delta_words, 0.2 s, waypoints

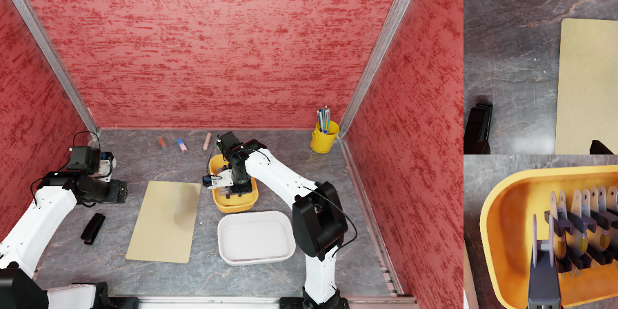R 24 754 476, -6 97 22, -12 -23 97, 7. L -368 718 426, 1 90 43, 100 0 -1, 69. Camera 888, 0 77 63, 100 0 0

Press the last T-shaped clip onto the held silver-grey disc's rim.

R left 2 down 21 away 4 tipnear 5 ccw 1 tipright 1 close 7 L tipaway 0 open 1
